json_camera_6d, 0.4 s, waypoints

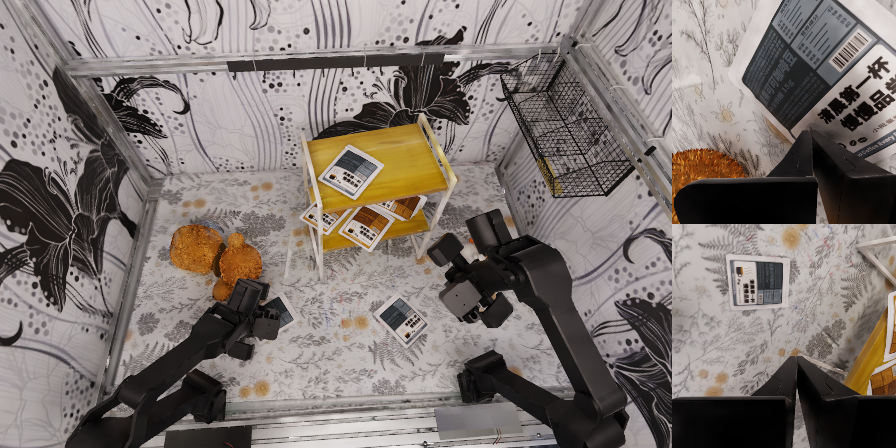R 233 122 769, -25 26 93, -63 -78 4, 0. L -203 232 972, 12 7 99, -23 97 -4, 0. Camera 971, 0 -53 -85
{"right": {"position": [0.233, 0.122, 0.769], "rotation": [-0.737, 0.575, -0.357, -0.627, -0.778, 0.043], "gripper": 0.000}, "left": {"position": [-0.203, 0.232, 0.972], "rotation": [0.965, 0.228, -0.129, -0.235, 0.971, -0.038], "gripper": 0.000}}

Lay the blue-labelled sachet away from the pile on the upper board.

{"right": {"position": [0.233, 0.122, 0.769], "rotation": [-0.738, 0.574, -0.355, -0.626, -0.779, 0.043], "gripper": 0.000}, "left": {"position": [-0.123, 0.268, 0.951], "rotation": [0.992, 0.115, -0.052, -0.117, 0.992, -0.047], "gripper": 0.000}}
